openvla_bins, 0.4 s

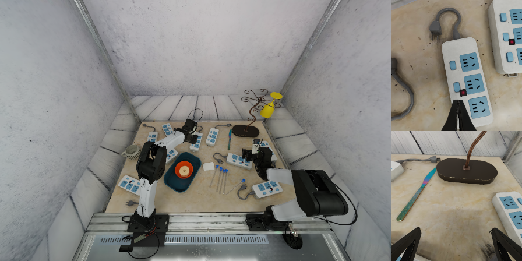R 376 134 842, 6 -35 94, 100 0 -7, 96. L -23 64 908, 22 18 96, 91 30 -27, 0. Camera 801, 0 -66 -75

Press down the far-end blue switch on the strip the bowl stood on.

128 128 128 128 128 128 255 126 135 125 127 128 128 0
